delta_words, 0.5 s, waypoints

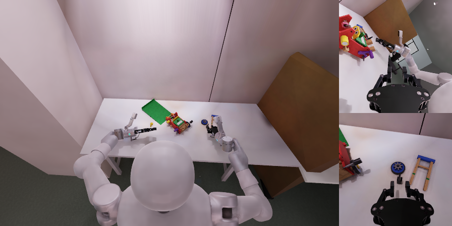R 295 1035 702, -18 50 85, 98 1 20, 26. L -120 963 641, 99 -14 9, -7 -84 -54, 25. Camera 1109, -1 78 63, 100 1 0

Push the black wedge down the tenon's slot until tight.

R left 3 down 4 away 6 cw 7 close 1 L right 0 tipaway 0 open 1
